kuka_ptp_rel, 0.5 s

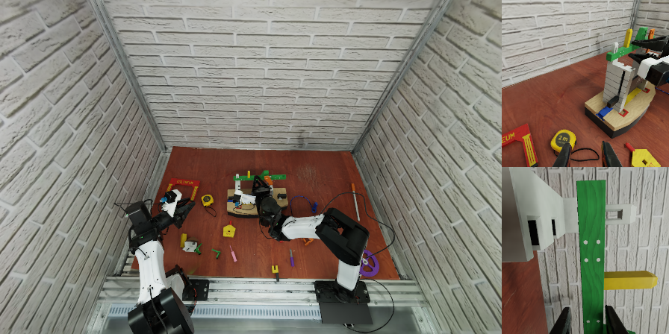R joints 54 109 52 57 41 -91, 383 24 200, 98 21 0, 0 0 100, 31. L joints 32 52 29 -12 68 33, 267 287 209, 75 -63 -22, -64 -77 0, 26. Camera -107 56 915, 62 -1 -79, 1 -100 2

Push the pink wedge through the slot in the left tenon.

R: PTP_REL {A1 2.04, A2 -2.36, A3 -3.63, A4 1.51, A5 3.65, A6 1.24}
R: GRIP(30.8)
L: GRIP(26.2)
